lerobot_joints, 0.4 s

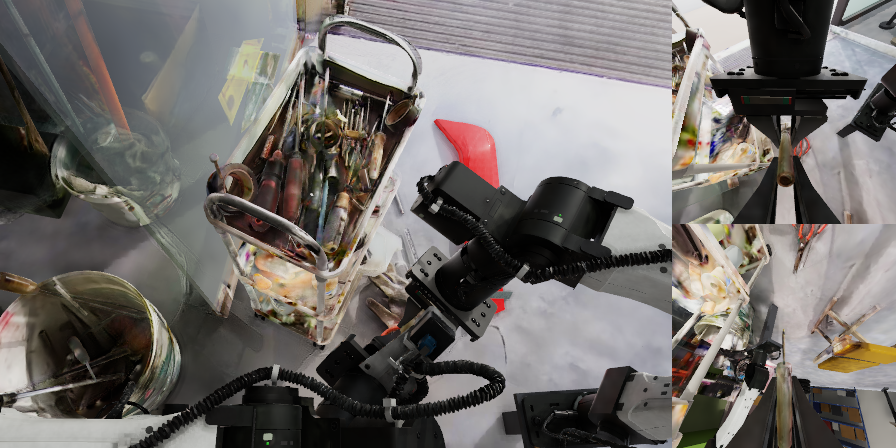R joints 53 85 71 -64 -28 102, 117 -15 466, -26 45 -86, -73 -67 -13, 15. L joints -93 63 50 -36 -40 -28, 89 8 499, 61 -54 -58, -72 -68 -13, 15. Camera 0 106 1044, 41 -6 -91, -6 -100 4
{"right_j1.pos": 52.6, "right_j2.pos": 84.6, "right_j3.pos": 71.4, "right_j4.pos": -63.9, "right_j5.pos": -28.3, "right_j6.pos": 101.7, "right_grip.pos": 16, "left_j1.pos": -93.4, "left_j2.pos": 63.2, "left_j3.pos": 49.8, "left_j4.pos": -36.0, "left_j5.pos": -39.7, "left_j6.pos": -27.8, "left_grip.pos": 16}

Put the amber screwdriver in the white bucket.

{"right_j1.pos": 52.6, "right_j2.pos": 84.6, "right_j3.pos": 71.4, "right_j4.pos": -63.9, "right_j5.pos": -28.3, "right_j6.pos": 101.7, "right_grip.pos": 43, "left_j1.pos": -93.4, "left_j2.pos": 62.9, "left_j3.pos": 49.6, "left_j4.pos": -36.1, "left_j5.pos": -39.7, "left_j6.pos": -27.8, "left_grip.pos": 5}
